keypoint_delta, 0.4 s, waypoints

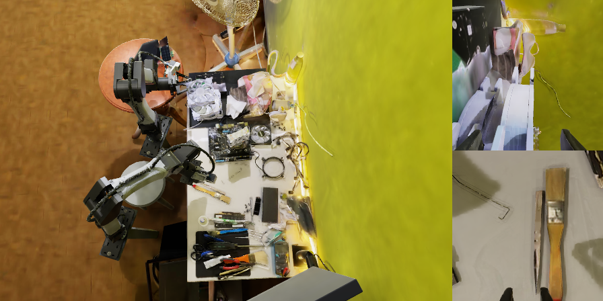R -99 1179 236, 49 86 -17, -36 2 -93, 22. L -165 1157 663, 100 7 6, 7 -100 2, 60. Camera 1255, 0 96 29, 100 0 0

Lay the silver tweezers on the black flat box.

R500496498500498485500496495 L501500500499503499500494499
